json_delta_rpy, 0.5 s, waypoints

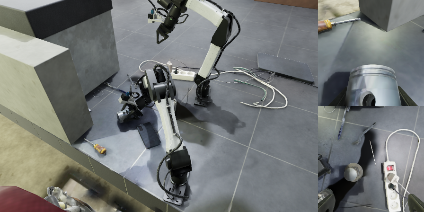R 272 -323 303, 46 0 -89, 1 -100 1, 94. L 353 48 28, 63 63 -45, 71 -71 0, 58. Camera -60 690 773, 24 -70 -67, -95 -32 0

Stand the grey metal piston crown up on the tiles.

{"right": {"position": {"x": 0.0, "y": 0.0, "z": 0.1}}, "left": {"position": {"x": -0.2, "y": 0.0, "z": 0.1}, "rotation": {"roll": -0.3, "pitch": 0.7, "yaw": 0.1}, "grip": 1.00}}
